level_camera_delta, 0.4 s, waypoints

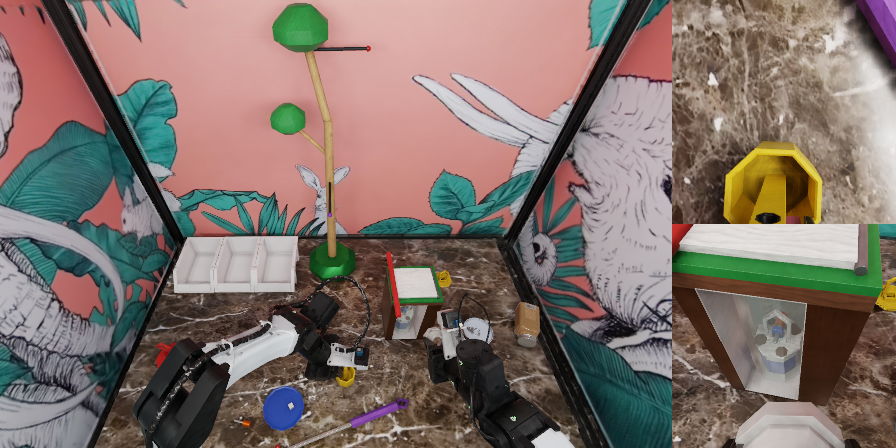R 216 715 340, -17 50 85, 98 -1 20, 45. L -4 831 316, 45 89 -9, -20 0 -98, 10. Camera 882, -1 71 70, 100 1 0

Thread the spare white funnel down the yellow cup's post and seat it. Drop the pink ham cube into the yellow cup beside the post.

R490501490494493507455 L500500500500500500540
